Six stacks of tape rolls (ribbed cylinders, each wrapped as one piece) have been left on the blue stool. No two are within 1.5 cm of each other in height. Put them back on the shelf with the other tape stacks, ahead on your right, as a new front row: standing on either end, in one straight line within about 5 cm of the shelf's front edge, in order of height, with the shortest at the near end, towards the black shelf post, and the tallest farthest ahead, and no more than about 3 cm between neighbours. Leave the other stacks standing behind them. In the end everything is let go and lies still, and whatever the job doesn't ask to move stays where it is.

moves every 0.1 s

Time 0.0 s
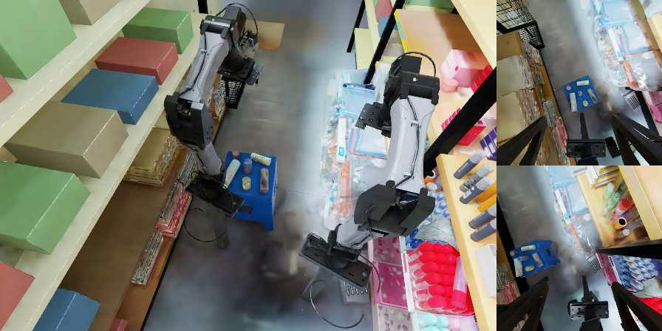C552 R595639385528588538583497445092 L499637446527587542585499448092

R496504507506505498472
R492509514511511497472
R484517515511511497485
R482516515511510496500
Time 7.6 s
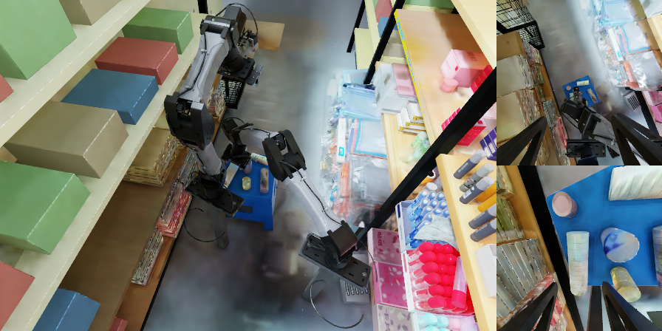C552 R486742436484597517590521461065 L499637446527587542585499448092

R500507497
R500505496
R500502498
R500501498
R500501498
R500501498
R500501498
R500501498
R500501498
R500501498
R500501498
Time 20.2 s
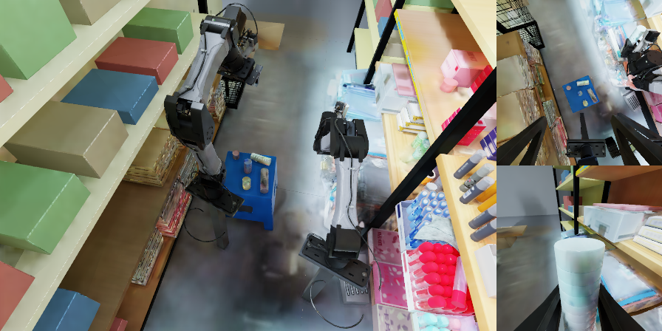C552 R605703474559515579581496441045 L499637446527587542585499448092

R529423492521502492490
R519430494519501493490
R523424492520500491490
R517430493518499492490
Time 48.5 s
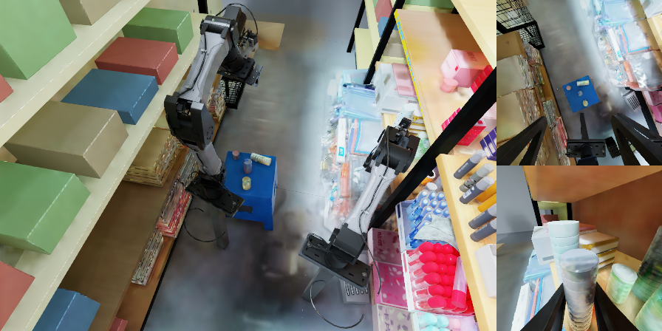C552 R658695446567500574574500433037 L499637446527587542585499448092

R506501498
R505501497
R505501497
R505501497
R505501497
R505500497
R505501497
R505501497
R505501497
R505501497
R504487497504502498529
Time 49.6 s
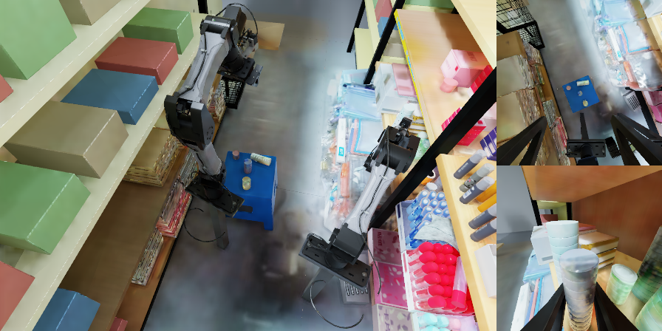C552 R658695446567501574574500433038 L499637446527587542585499448092

R504474496509502494529
R503474496509502494525
R500472498510501494500
R491462497512500492500
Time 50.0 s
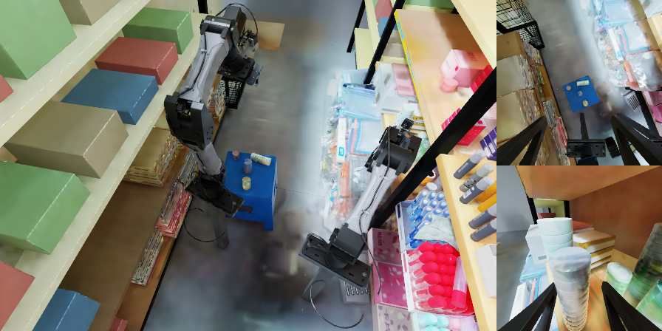C552 R660696444568502573573499432064 L499637446527587542585499448092

R484453494514499490500
R479452493514497490500
R478450493514496490500
R473441493515493489500
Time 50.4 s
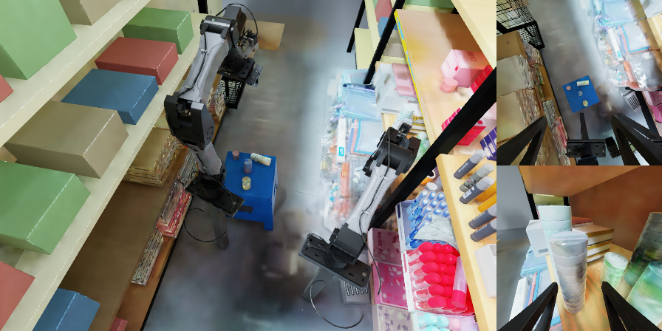C552 R657699441568504573573499432064 L499637446527587542585499448092

R466434493516491487500
R456432492515486487500
R462435498515487487500
R457437499514484488500
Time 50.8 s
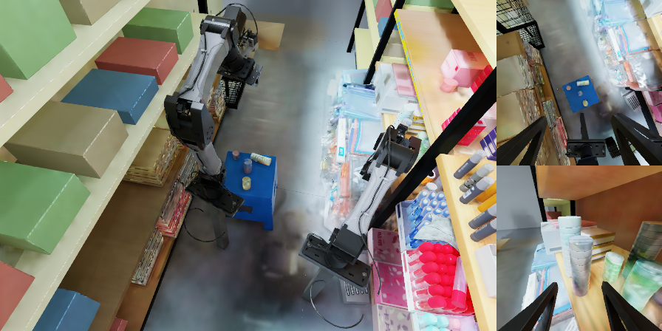C552 R650695437563503577577498437064 L499637446527587542585499448092

R459440501513484488500
R450446501510481490500
R444448504508478491500
R446451505508479492500
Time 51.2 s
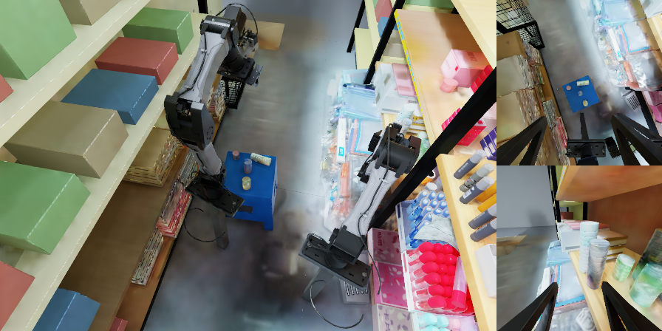C552 R639691436552504585586497448064 L499637446527587542585499448092

R444454506508478492500
R443458507508477492500
R442462506507477493500
R440462506509477492500
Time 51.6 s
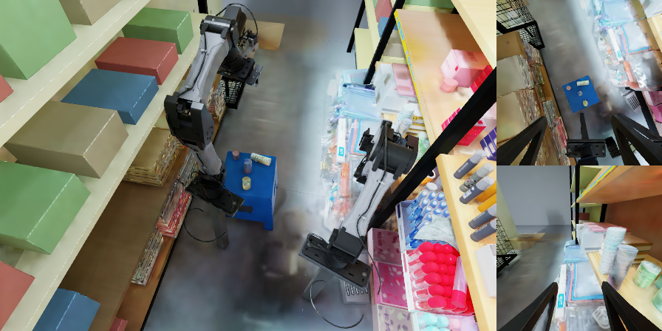C552 R626688437536504593593496465064 L499637446527587542585499448092

R439461505511477491500
R440462503513478490500
R444471502512480491500
R449477501511481492500
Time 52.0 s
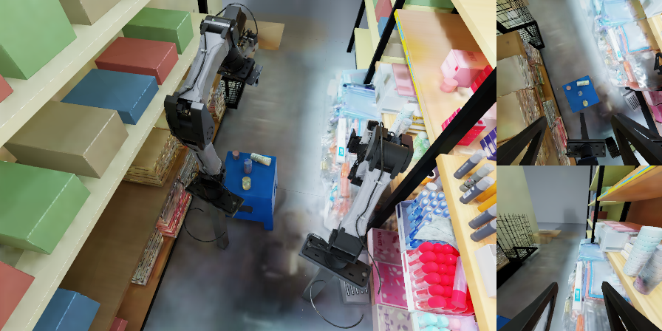C552 R612690439519506598598496482064 L499637446527587542585499448092

R452486501509482493500
R460489501508485494500
R456494500508483495500
R450497500508480495500
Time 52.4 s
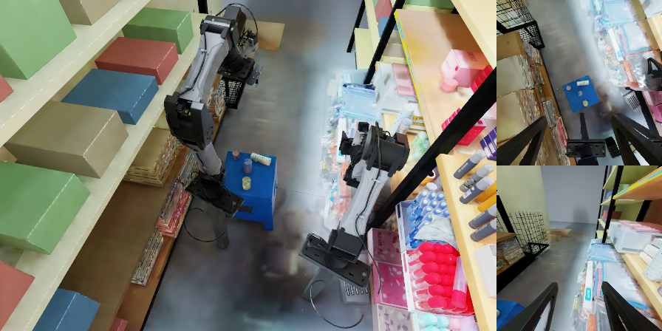C552 R603693440506507600600495494064 L499637446527587542585499448092

R444497499508478495500
R441496501509476494500
R441493502510475494500
R447490503511477494500
